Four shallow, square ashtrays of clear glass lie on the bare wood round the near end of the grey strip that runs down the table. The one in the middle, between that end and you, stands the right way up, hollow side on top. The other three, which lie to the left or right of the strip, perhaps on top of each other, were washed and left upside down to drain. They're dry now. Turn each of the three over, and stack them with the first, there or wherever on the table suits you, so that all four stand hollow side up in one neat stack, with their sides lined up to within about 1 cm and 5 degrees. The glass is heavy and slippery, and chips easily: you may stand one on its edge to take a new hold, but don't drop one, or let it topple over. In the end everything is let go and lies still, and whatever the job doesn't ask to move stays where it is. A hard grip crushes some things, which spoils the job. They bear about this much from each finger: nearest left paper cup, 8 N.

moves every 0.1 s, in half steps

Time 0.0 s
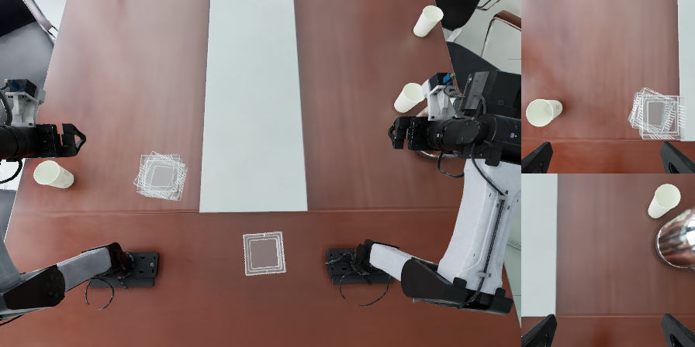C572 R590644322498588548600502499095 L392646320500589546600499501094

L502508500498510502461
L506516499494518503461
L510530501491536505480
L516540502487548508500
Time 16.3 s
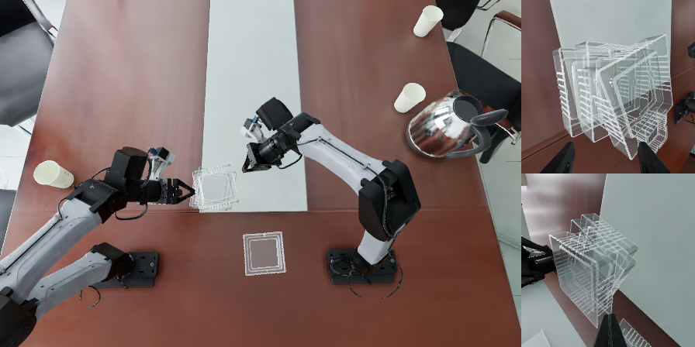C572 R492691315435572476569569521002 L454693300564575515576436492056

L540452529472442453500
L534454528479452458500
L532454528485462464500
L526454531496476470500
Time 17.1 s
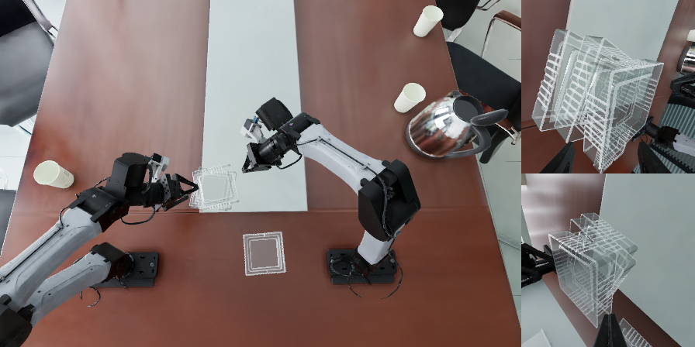C572 R492691315435572476569569521002 L457692300570569520563428527056

L517462524516500486500
L515464522517500488500
L510470519513502490500
L508480513509502493500
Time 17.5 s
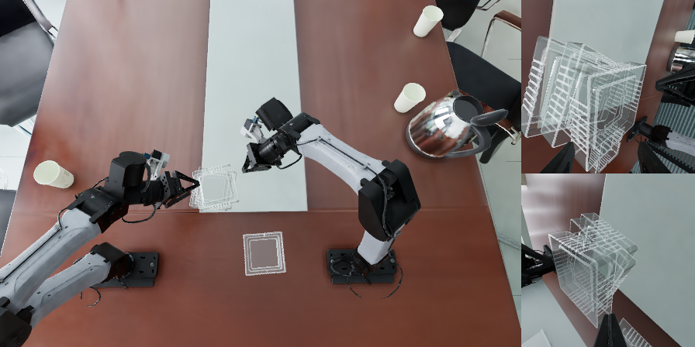C572 R492691315435572476569569521002 L458689302573564523560423523056

L505488509506502497500
L503492508
L501494506
L501496504
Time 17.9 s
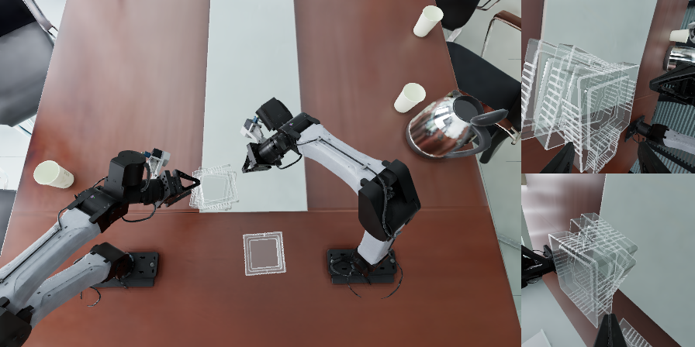C572 R492691315435572476569569521002 L459688303574563524559422521056

hold
hold
hold
hold
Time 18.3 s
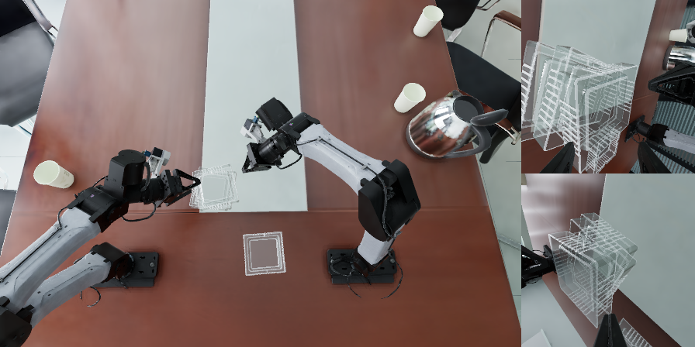C572 R492691315435572476569569521002 L459687303574563524559422521056

hold
hold
R494508487500508500500 L494510499498502500480
R489512475500514500500 L492516499498506500480
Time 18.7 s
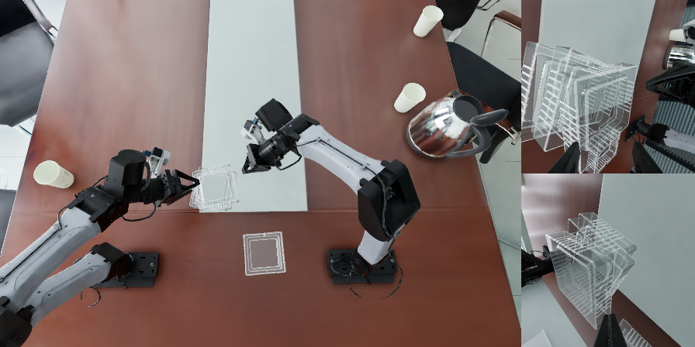C572 R492693313436573475571568519002 L459688304574563524559422520042

R484510470502518502500 L490520497498508500489
R480484486509518505500 L491520495498510500500
R479468509515516510500 L491522491498512500500
R484470520515512510500 L491524489498512500500
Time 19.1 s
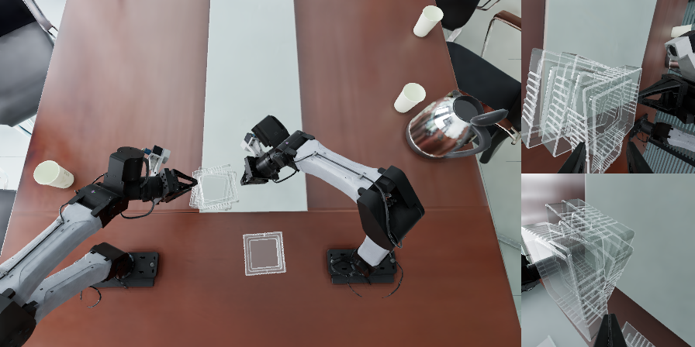C572 R490697308436574478573567513002 L458689305575563522560422517037

R490482519513508508500 L490526487496512499500
R494486515511504507500 L492526485496512499500
R492486513509502507500 L496528484494510499500
R489488511509502507500 L500530484494506501500
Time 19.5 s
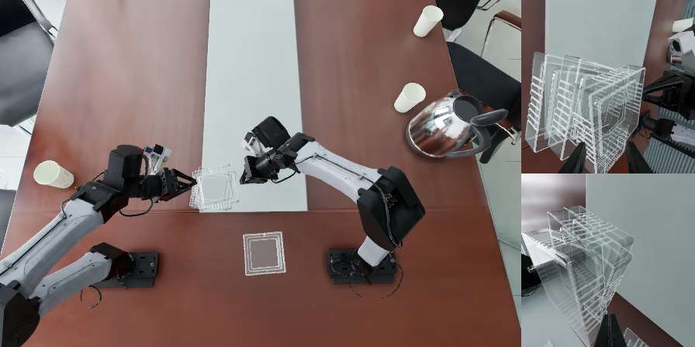C572 R490698309435573480573568513002 L457691305576562519561422514037

R489490509509502505500 L502530484494504501500
R491492507507502505500 L502526486
R493490507506502503500 L500520488
R497490508506502503500 L499516490
